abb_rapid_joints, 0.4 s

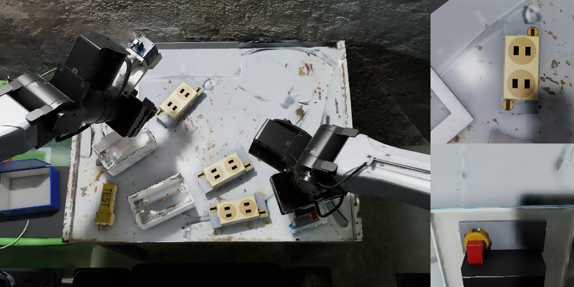R joints 58 106 67 -50 0 39, 174 -130 679, 0 1 -100, 31 -95 0, 58. L joints -37 94 65 -31 1 1, 319 154 766, 39 -32 -86, -63 -78 0, 58. Camera -1 -8 1504, 31 4 -95, 1 -100 -3
T_ROB_R: MoveAbsJ [57.5,106.1,66.6,-50.2,0.3,39.3], vmax, fine, tool0;
T_ROB_R: g_MoveTo 57.7;
T_ROB_L: MoveAbsJ [-37.0,93.6,64.6,-30.6,1.4,1.3], vmax, fine, tool0;
T_ROB_L: g_MoveTo 57.8;

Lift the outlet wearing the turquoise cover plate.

T_ROB_R: MoveAbsJ [57.5,106.3,66.3,-49.7,0.0,38.7], vmax, fine, tool0;
T_ROB_R: g_MoveTo 57.6;
T_ROB_L: g_MoveTo 58.6;
